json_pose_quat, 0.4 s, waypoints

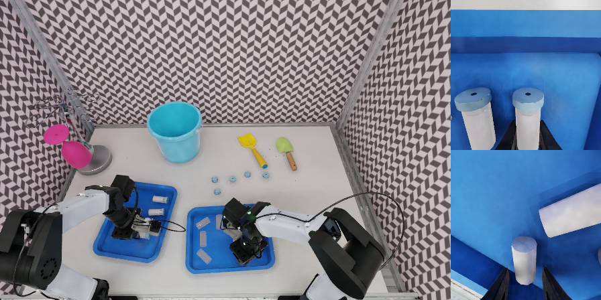R 140 -111 19, -14 14 -98, 60 -78 -20, 36. L 222 247 17, -4 -16 -99, -99 14 2, 22. Camera -124 -63 881, 64 1 -77, 0 -100 -1
{"right": {"position": [0.140, -0.111, 0.019], "rotation": [0.091, -0.942, -0.321, 0.045], "gripper": 0.036}, "left": {"position": [0.222, 0.247, 0.017], "rotation": [0.068, 0.653, -0.753, 0.048], "gripper": 0.022}}

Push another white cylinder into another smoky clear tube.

{"right": {"position": [0.143, -0.108, 0.017], "rotation": [0.094, -0.941, -0.322, 0.038], "gripper": 0.014}, "left": {"gripper": 0.034}}
